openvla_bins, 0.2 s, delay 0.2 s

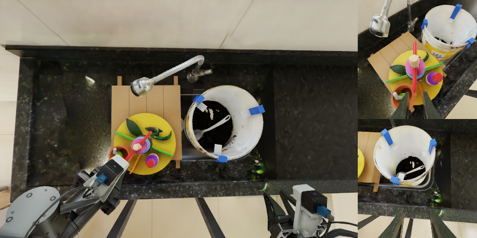R 241 193 425, -10 -53 84, 99 -8 7, 41. L -138 115 414, 41 -47 78, 76 65 -1, 22. Camera 692, 6 -8 -99

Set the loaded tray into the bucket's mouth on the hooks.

107 121 123 133 126 121 110 111 138 128 122 125 113 60
